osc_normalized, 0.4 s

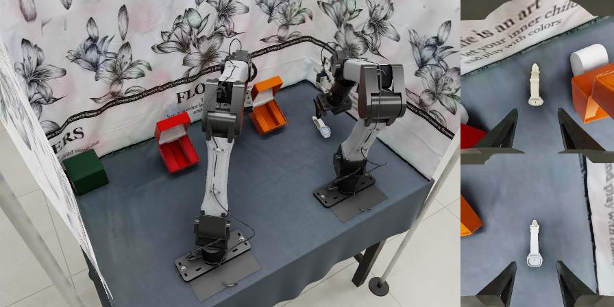R 240 -344 78, 30 -7 -95, -20 -98 0, 63. L 390 -65 86, 27 -8 -96, -34 -94 -2, 63. Camera -492 466 962, 60 -35 -72, -51 -86 0

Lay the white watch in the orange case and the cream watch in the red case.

[0.054, -0.001, -0.097, 0.000, -0.003, 0.000, -0.38, 0.076, 0.003, -0.080, -0.011, -0.008, 0.013, -0.39]
